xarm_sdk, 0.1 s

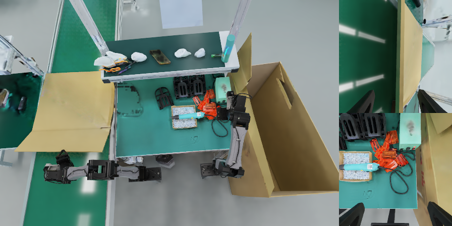R 275 -277 314, 46 1 -89, -1 -100 -2, 92. L 138 699 142, 78 36 -51, 55 -1 83, 64. Camera -116 7 1437, 34 3 -94, -7 -100 -5
right.set_servo_cartesian([274.7, -276.6, 314.4, -178.5, -27.5, -1.3])
right.set_gripper_position(850)
left.set_servo_cartesian([138.2, 698.9, 142.1, 121.6, -12.1, 107.6])
left.set_gripper_position(593)

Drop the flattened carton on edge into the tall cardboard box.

left.set_servo_cartesian([169.7, 712.9, 120.0, 122.1, -12.0, 107.7])
left.set_gripper_position(520)
